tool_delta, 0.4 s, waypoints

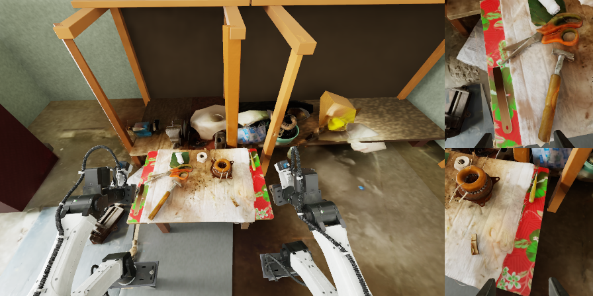R 210 648 362, -22 68 70, 96 0 29, 46. L -360 679 365, 7 78 62, 99 2 -13, 52. Camera 870, 0 76 65, 100 0 0

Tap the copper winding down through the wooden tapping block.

R456406613522531490499 L471569634480526523499
